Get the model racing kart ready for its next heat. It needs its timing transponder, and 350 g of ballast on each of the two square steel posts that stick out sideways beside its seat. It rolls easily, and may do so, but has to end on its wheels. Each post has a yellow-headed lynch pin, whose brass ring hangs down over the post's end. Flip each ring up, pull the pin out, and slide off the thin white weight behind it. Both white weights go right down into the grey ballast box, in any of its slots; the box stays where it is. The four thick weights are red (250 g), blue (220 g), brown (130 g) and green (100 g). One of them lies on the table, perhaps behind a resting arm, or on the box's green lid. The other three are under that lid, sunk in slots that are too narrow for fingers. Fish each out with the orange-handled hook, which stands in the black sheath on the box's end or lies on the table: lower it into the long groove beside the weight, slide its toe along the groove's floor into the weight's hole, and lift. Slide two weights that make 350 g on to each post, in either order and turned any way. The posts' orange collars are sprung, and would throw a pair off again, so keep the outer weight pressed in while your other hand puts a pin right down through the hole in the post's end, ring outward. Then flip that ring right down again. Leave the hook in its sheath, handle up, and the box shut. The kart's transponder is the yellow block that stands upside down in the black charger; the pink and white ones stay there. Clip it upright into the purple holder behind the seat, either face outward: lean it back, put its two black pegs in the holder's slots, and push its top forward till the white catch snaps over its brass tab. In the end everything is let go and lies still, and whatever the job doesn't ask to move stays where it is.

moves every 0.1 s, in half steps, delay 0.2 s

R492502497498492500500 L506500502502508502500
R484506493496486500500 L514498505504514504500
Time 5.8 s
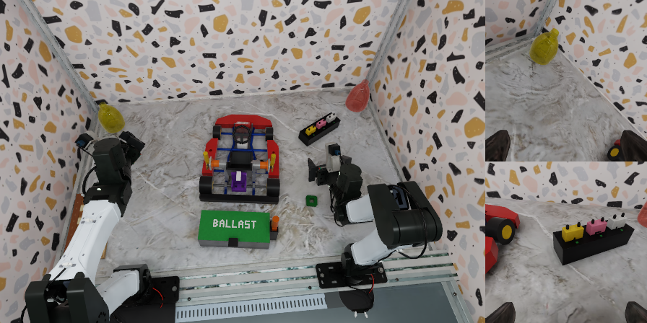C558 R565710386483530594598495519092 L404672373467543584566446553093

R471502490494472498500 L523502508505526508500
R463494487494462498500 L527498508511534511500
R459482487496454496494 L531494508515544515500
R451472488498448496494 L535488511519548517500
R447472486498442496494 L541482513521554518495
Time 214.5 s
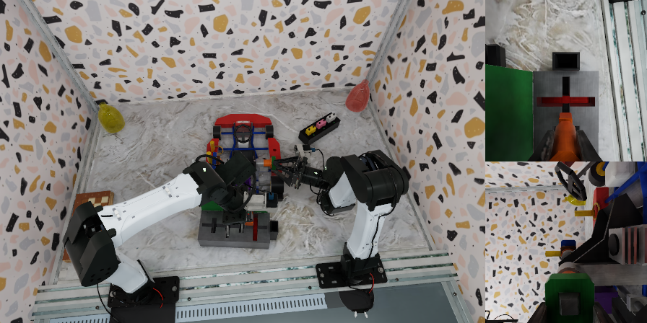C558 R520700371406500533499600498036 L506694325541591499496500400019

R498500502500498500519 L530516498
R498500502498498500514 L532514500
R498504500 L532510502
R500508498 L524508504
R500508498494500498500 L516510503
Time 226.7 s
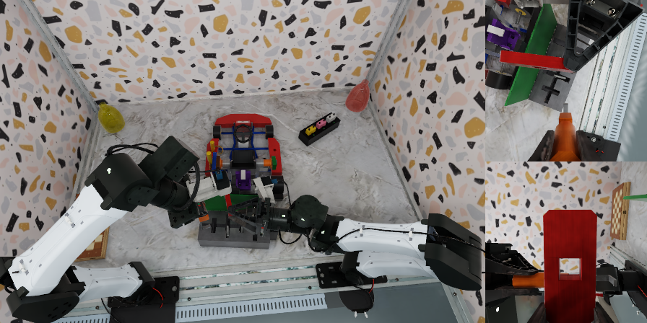C558 R488669320401497513497600501036 L477659317537592514534501406019

R522462532493496491490 L533510512502476498490
R531450544494498494490 L541512513500472496490
R524452534 L533508516500476496490
R528454530496496498490 L539512521500472498490
R534460533496496496490 L543516519500468498490
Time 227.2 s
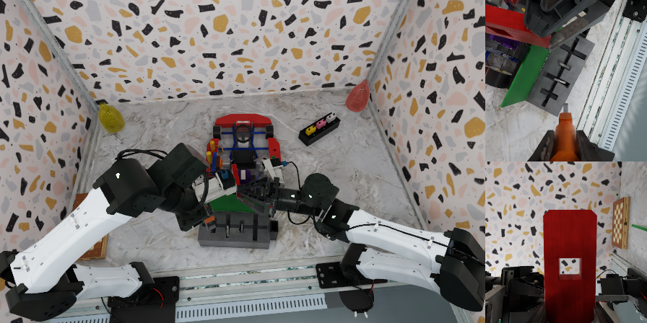C558 R493662328401499516499600500036 L480660317536592518542501409019

R543456541496498496490 L551520520500464498490
R534460533 L541516517500470498490
R536472529500498500490 L541516521502468498490
R544488535500498498490 L543516521502466498490
R555496548500502498490 L549520520502462498490
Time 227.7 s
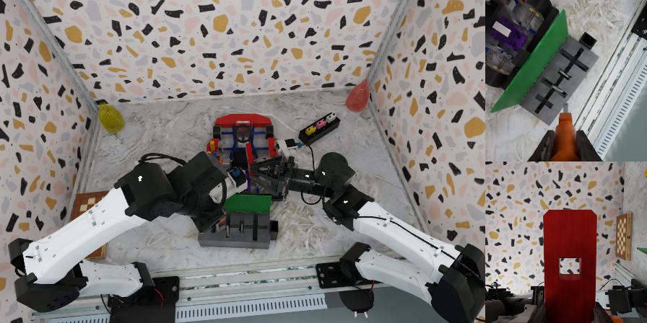C558 R502654339402498520498600500036 L487663319533592523557501418019

R539496537 L539516519502470498490
R530514528500498498490 L539512521504468498490
R528534528500496498490 L541512521504466498490
R537552539500500498490 L549514520504462498490
R530546532 L541506517504472496490
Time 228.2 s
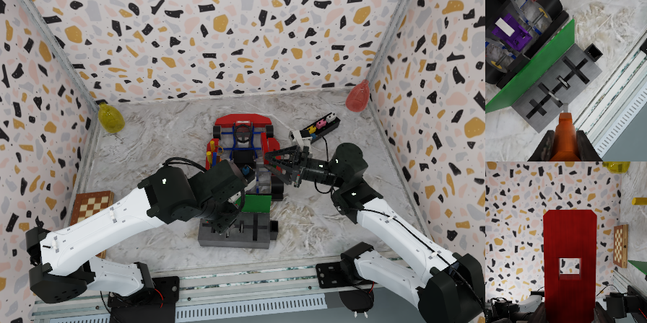C558 R511654347403498524498600502036 L492667321527592528570501429019

R522548526500500498490 L541500519506470494490
R522550524504498498490 L543498521506466494490
R526566530504500498490 L551502522508462495490
R530580534 L555510520506460496490
R526580530502502498490 L551512520506460498490
